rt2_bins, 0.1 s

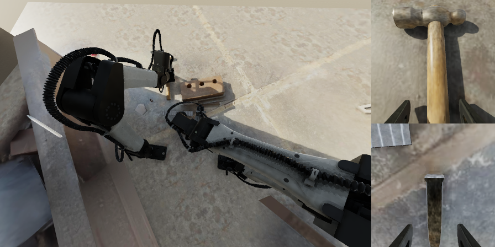R 124 -13 42, 16 3 -99, 3 -100 -2, 53. L 447 205 18, 64 16 -75, 21 -98 -3, 58. Camera 57 1 565, 20 9 -98, 13 -99 -6

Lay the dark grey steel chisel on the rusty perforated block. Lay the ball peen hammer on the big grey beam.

0 128 128 126 127 128 128 114 129 128 126 128 127 128 96
